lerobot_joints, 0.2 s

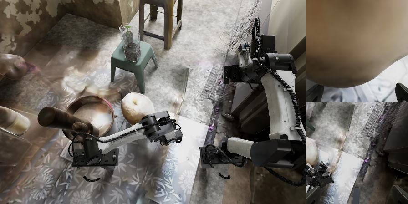R joints -5 69 79 -72 -3 -4, 270 -317 589, 46 1 -89, -1 -100 -1, 94. L joints -70 175 95 -26 -47 -116, 230 25 70, 63 42 -66, 60 -80 6, 94. Camera -158 30 1188, 47 0 -88, -2 -100 0
{"right_j1.pos": -5.3, "right_j2.pos": 69.4, "right_j3.pos": 78.7, "right_j4.pos": -72.0, "right_j5.pos": -2.8, "right_j6.pos": -4.0, "right_grip.pos": 100, "left_j1.pos": -70.1, "left_j2.pos": 174.9, "left_j3.pos": 95.4, "left_j4.pos": -25.9, "left_j5.pos": -47.0, "left_j6.pos": -115.5, "left_grip.pos": 100}

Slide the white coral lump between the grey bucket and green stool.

{"right_j1.pos": -5.0, "right_j2.pos": 69.5, "right_j3.pos": 78.8, "right_j4.pos": -71.9, "right_j5.pos": -2.6, "right_j6.pos": -3.7, "right_grip.pos": 100, "left_j1.pos": -69.4, "left_j2.pos": 177.4, "left_j3.pos": 96.7, "left_j4.pos": -31.1, "left_j5.pos": -50.9, "left_j6.pos": -116.4, "left_grip.pos": 100}
